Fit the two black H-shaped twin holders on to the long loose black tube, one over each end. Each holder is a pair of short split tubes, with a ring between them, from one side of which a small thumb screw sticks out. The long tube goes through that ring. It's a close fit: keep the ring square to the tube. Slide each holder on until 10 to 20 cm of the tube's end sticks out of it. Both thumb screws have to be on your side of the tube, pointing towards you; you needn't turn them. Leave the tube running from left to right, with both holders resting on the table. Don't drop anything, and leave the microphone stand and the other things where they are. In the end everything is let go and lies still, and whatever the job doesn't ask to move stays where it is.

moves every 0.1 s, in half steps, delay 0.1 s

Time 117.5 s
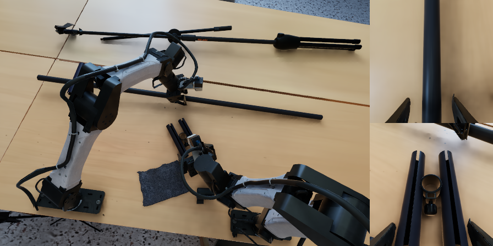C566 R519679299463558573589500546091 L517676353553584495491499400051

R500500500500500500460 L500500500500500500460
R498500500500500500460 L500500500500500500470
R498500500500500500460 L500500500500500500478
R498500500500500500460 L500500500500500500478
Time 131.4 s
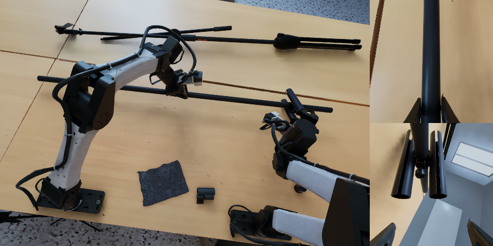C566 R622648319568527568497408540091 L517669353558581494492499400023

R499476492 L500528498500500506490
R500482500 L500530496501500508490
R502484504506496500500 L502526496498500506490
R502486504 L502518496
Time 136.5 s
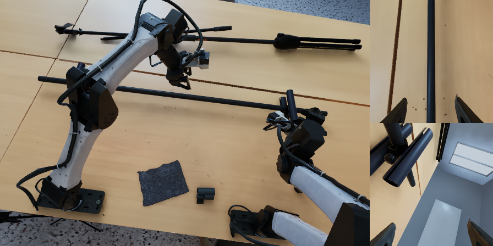C566 R622644318567526569497408538091 L518647353556583494491499400059

L498504500
hold
hold
hold
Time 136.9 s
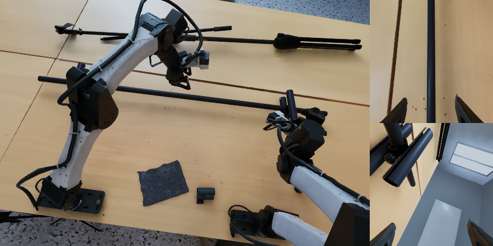C566 R622644318567526569497408538091 L517647353556583494491499400059

hold
hold
hold
hold
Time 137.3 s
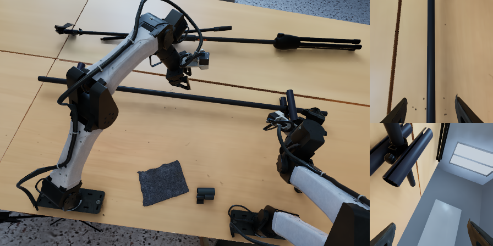C566 R622644318567526569497408538091 L517647353556583494491499400059

hold
hold
hold
hold
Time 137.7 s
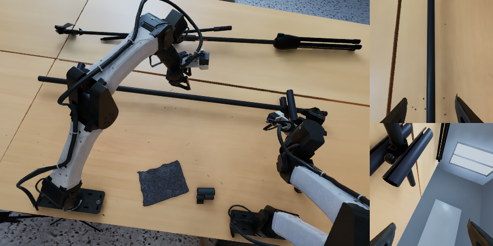C566 R622644318567526569497408538091 L517647353556583494491499400059

done
